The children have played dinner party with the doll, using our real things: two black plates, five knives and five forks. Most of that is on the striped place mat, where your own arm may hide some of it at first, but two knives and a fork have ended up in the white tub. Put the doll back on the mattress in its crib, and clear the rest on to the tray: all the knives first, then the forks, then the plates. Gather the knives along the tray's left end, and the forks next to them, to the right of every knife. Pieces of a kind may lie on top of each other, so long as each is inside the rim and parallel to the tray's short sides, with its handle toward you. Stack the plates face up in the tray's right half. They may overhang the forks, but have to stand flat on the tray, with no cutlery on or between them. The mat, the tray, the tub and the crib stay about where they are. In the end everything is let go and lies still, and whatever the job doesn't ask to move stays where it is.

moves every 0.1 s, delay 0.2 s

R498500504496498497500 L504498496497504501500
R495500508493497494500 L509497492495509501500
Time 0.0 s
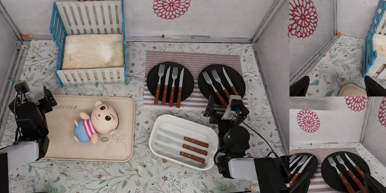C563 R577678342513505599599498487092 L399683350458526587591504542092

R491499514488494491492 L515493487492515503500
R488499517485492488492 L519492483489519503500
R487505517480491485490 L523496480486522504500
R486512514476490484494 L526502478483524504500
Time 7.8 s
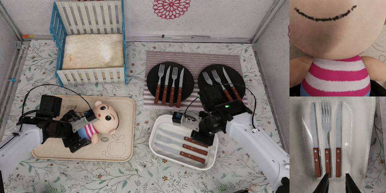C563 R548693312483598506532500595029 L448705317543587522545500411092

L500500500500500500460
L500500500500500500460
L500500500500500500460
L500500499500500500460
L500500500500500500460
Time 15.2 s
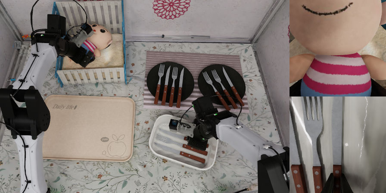C563 R548712312483598506532500595013 L442690400532581549576508436092

R503450494 L485464475
R504434491 L481449468
R505434487 L482441464503500499500
R507443482 L487444462504501498500
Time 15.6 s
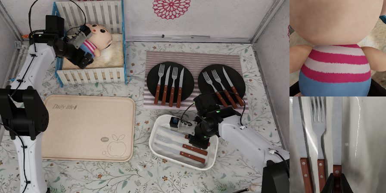C563 R548704313482598507532499595013 L440690397531583546576506436092

R508453478495500499490 L492455459503502498500
R508468480495500499490 L497471469501502498500
R503469486497503501490 L499481465500502497500
R498467492498505504490 L499486459500501497500
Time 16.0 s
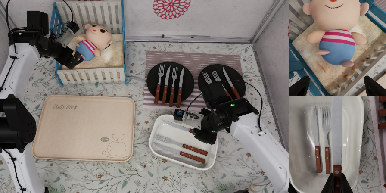C563 R548686312482598509533497594013 L434676387530582548577509437092

R494461498500508507490 L498486450501501496500
R494469498500507506490 L500477467505501497500
R488482503500511510490 L508469473508498491500
R482491508500515513490 L516470473508495486500
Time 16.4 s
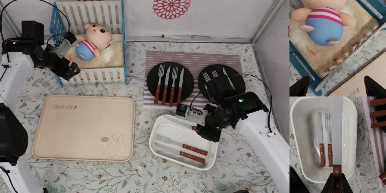C563 R548676312480598510536498593013 L432677374531585543577504437092

R483494509501513512490 L516479474505495486500
R479494516502515514490 L521475483505492483500
R476496522502518516490 L527472493507490479500
R471497526502520519490 L532474491505489475500
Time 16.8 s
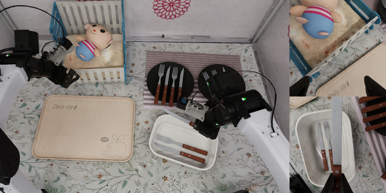C563 R545674314474596513546501589013 L434673366535581548580501440092

R468497528502521521490 L536472489504489473500
R466496527501520523490 L537468488504490472500
R465495527501520524490 L536467487503490471500
R465493526500519525490 L534467484502491470500
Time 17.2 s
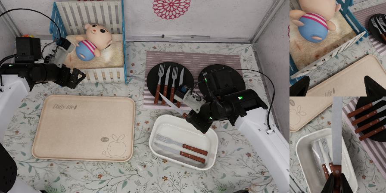C563 R539674321464591520561507579013 L442670363543573553586486450092

R464492525500518526490 L534468483501492470500
R464489525499517527490 L533469480500494470500
R464488524499516527490 L533469479500495470500
R465485523498515528490 L532469476499496470500
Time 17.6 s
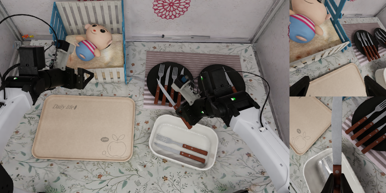C563 R532674327453584527572519567013 L449666360553563557585467459092

R465483521497514528490 L531469474498497470500
R465480519496512529490 L530469471497499470500
R465478517495511530490 L529469469496500470500
R466476514494509530490 L527471467495502471500
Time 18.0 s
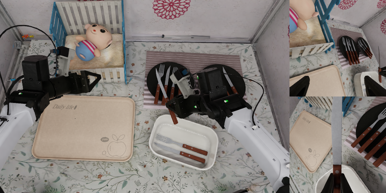C563 R523673334438571534575540552013 L459662352565549558574441468092

R468474511494508530490 L527472465494503471500
R468472509493506530490 L525474462493505472500
R469471506492504530490 L524475460492506472500
R470470503491502530490 L522476458491507473500
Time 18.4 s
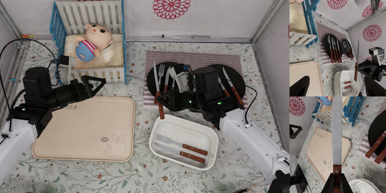C563 R515670338426557536568562539013 L466658343575536556557422475092

R472470500491500529490 L521476456491508474500
R474469496490499529490 L519478453490509475500
R475468494490497528490 L517480452490510476500
R476468490489495527490 L515482451489511477500
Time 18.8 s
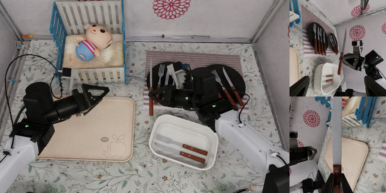C563 R508666339416541534551581527013 L472655332584523549535408484092

R477467488488493527490 L514483450488512478500
R480468484488492525490 L518484457490512481500
R482469481488490524490 L521485464492511483500
R485471480489490522490 L527486480496507488500
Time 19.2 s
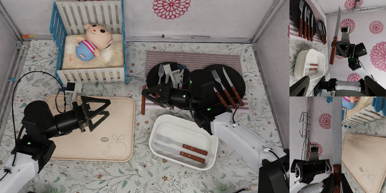C563 R502661337408527529533593516013 L476654321590513541517402494092

R487472480491490520490 L530489493499504492500
R490476483494492516490 L530491503500501495500
R493478486497493512490 L525489509502498496500
R495481489499495509490 L517483509505496496500
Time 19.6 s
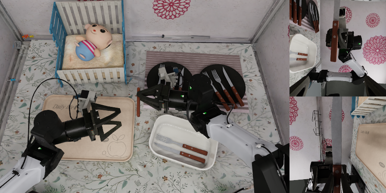C563 R497656333402511519511599501013 L486654312596506529505400503092

R497485492501497507490 L513481508506496496500
R497490493502498505490 L511483507506497496500
R498493494503498503490 L510486506505498496500
R498494494503498503490 L509487504504498497500
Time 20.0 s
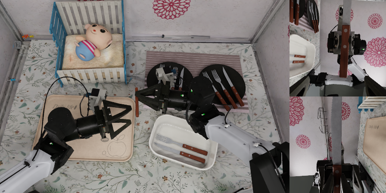C563 R496653331401505515504600497013 L493654315595506529505400504092

R498494495503498502490 L508486502504498497500
R499495495503499502490 L508485502504499496500
R499496497 L508487502504499497500
R500498498 L507489502503499497500
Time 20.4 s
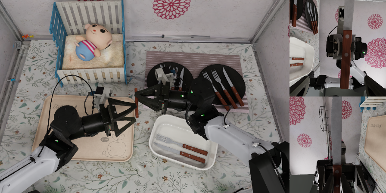C563 R496652330401503514502600498013 L496653316595506530505400503092

R500497500 L504487500504499497500
R501498500 L501486500504499497500
L500486500504499497500
L500487499504499497500
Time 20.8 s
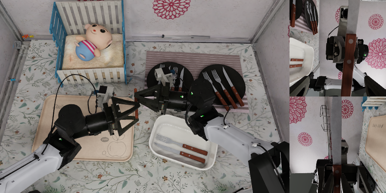C563 R495652330401502514501600499013 L498654317595506530505400504092

L500488499504499497500
L500488498504499497500
L500489498503499497500
L499491498503500497500
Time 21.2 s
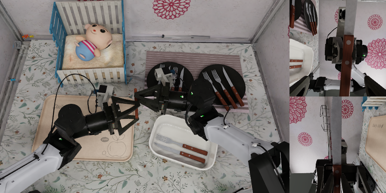C563 R495652330401502514501600500013 L499653318595505531505400503092

L499492498
L499495498
L499498498
hold
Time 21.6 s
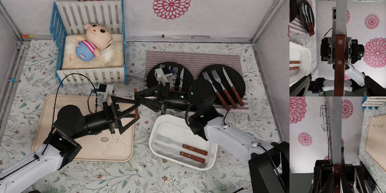C563 R495652330401502514502600499013 L499651317595502531502400500092

L499503499
L499504499
L499504499
L499504499
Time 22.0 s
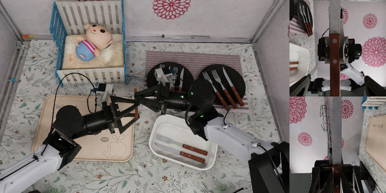C563 R496652330401502514501600499013 L499649317595501531501400499092

L500504499
L500503499
L500502500
hold
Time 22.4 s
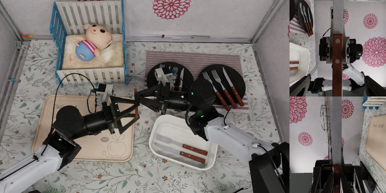C563 R496651329401501514501600500013 L499650317595501531501400499092

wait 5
L500502500499500501460
L500501500499500501460
L500501500499500501460
L500500500500500500460
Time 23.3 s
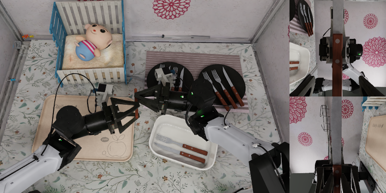C563 R496651329401502514501600499013 L499650317595501531501400499073

L500499500500500500460
L500498500501500500477
R499498501 L500500500500500500487
R499498501 L500500500500500500487
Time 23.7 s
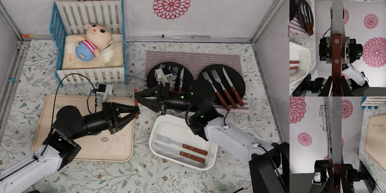C563 R496652329401502514502600499013 L499650317595502531502400500014

R500498501 L500500500500500500487
R500498501500500500521
R500498501500500500521
R499498500500500500517
R499498501
R500498501 L500498500
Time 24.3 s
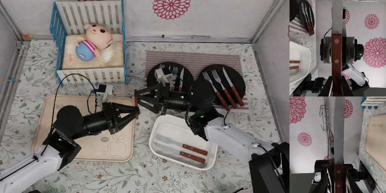C563 R496652329401502514502600499032 L499651317595502531502400501014

R500498501 L500498500
R513499499 L487498496
R526500497501500500500 L474499493501499501490
R530507498505502495500 L463505499503495505490
R527518498507504490500 L461511507504493509490
R515523497506503489500 L472517508503494510490
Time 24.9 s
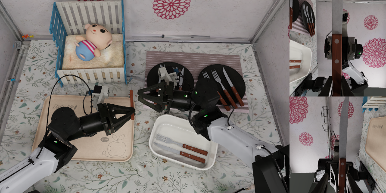C563 R498650330401501514501600500032 L495651317595502532502400501014

R508531498507504486500 L476527514501493514490
R505538501508505484500 L477532518501491517490
R504535502507505486500 L480526517502492514490
R505535502508506484500 L477523520504490516490
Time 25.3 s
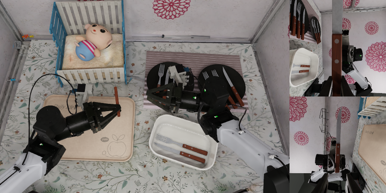C563 R505650330402506519508599510032 L485652320591507541509401496014

R506536501510505481500 L473521523505489518490
R505531499508504483500 L476517521505490516490
R506532497509503482500 L473517521505490517490
R507533496510502480500 L470520520505490519490
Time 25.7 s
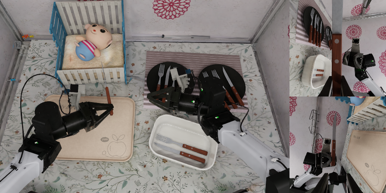C563 R507658332406519527525595520032 L476661325584521550527404496014

R506528496508501483500 L474516517504491517490
R508529494508499481500 L471518516503491519490
R509531493509499479500 L467520515502492521490
R508525494508498482500 L470517514502493518490
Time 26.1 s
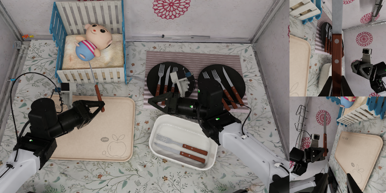C563 R509665331410531531540587527032 L468667330574532559542409496014

R509524492508497481500 L467519511501494520490
R511525491509495480500 L466522508499495522490
R509521491507496483500 L470519507499496519490
R511522489507494481500 L467521504498496520490
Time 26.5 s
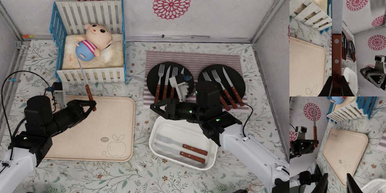C563 R512671329416544533554577535032 L459672333563543564557418498014

R512523487507493480500 L464524501496497522490
R511520489506493483500 L469520501496497519490
R512521486506492482500 L467520498495498521490
R514522485506491480500 L464522495494500523490
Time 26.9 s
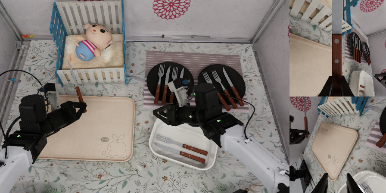C563 R515676327423555532564564543032 L449678334551555566571430503014

R512518486505492483500 L468519495494500519490
R514518485504490482500 L466520491493501520490
R516519483504489480500 L465521487491502521490
R514517484503490483500 L469517488492502518490
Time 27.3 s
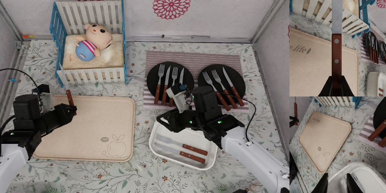C563 R518681324430565531570550551032 L440684332539566564583445506014

R516518481503489482500 L468517484490503519490
R518518479502487481500 L466518480488505520490
R515516482501489484500 L471515482489504517490
R517516480501487483500 L470515478487506517490
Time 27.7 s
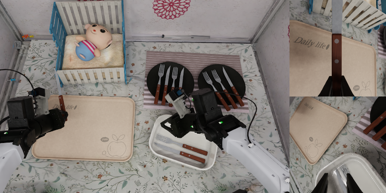C563 R522684321438573529571538559032 L432688329529574560590458508014

R519516478501486482500 L470516473485507518490
R516513480500488484500 L474513476487506515490
R518513478500486483500 L474513471485507515490
R520513477499484482500 L473513466482509515490
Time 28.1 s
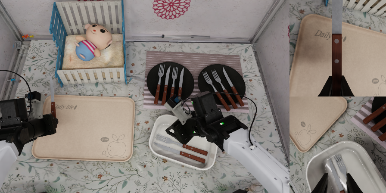C563 R527687315448582524569523569032 L422692323517585550597477507014

R517511480499487485500 L477509472485507512490
R519511477498485484496 L479508472485508511490
R522511474497483483500 L481508470484508511490
R518509478497486486500 L485506476487506508490
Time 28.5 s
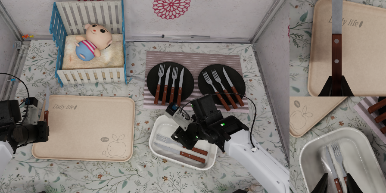C563 R531689311457588520562512578032 L414695315508592539599490503014

R519509477497486486500 L488505480489505506490
R518508477496486486500 L490504483490504505490
R518508477496486486500 L491504485491503504490
R514507481496489489500 L493502489493502503490
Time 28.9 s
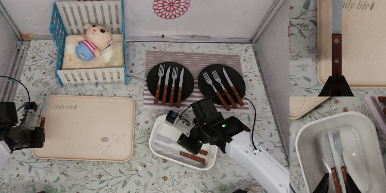C563 R536691307466593516552505585029 L410697310503595531600498497014

R513507483496491491500 L495501492494501502490
R512506484496492491500 L497501494495500501490
R512506483496492491500 L498500495496500500490
R512506483495492491500 L498500495496500500490
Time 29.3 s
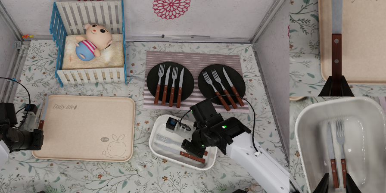C563 R539692303473595513544500590029 L409697308501596527600501495014

R510506485495494493500 L498500495496500500490
R510506485495494493500 L499500496497499500490
R510506485496494493500 L500501497
R509505486496495494500 L500501498
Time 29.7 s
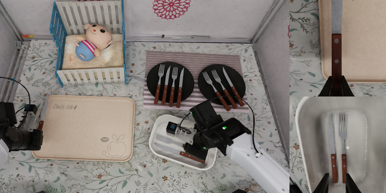C563 R541692301478597511538498592029 L408697307500597526600501494014

R508505487495496495500
R506506488495497496500
R505507488495498496500
R505506489495499496500
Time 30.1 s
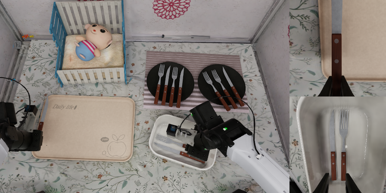C563 R542692301480597511534496594029 L408697306500597524600501494014

R505506489495499497500
R505506490495500497500
R503505492496500498500
R502505495497500498500
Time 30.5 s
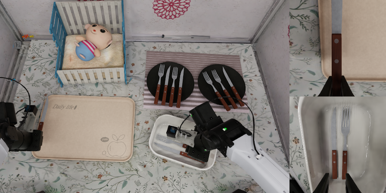C563 R542692300481598510533497594029 L408697306500597524600501494014

R501505496
R501504498
R501503499
hold
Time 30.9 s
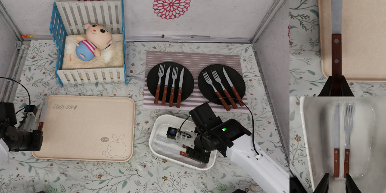C563 R543693298483598508533498595029 L408697306500597524600501495014

hold
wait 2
R500513500 L497514502
R500523500 L495527504
R500525501 L495531503
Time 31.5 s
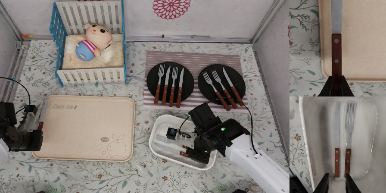C563 R543693298483598507533499595029 L408697307500597524600501495014

R497523505 L498530500
R495519509504500503500 L499522502
R495519508504500503500 L500519502502503500490
R495516508503500502500 L501518500
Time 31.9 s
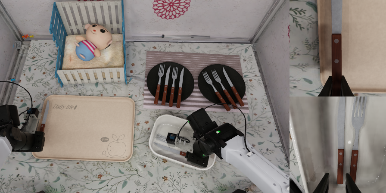C563 R544702296485599503533502595029 L407706307500597523600501497014

R495510508503500503500 L501514499
R495508508503500503500 L502510498
R496507507503500502500 L503506497
R497508505502500502500 L504506496
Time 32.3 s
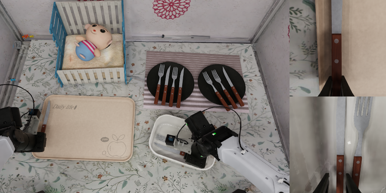C563 R544708296485599504533501595029 L406710309500597524600501496014

R497508504 L504506494
R497508504 L504506494
R497508505 L504505494
R497505505 L503503497
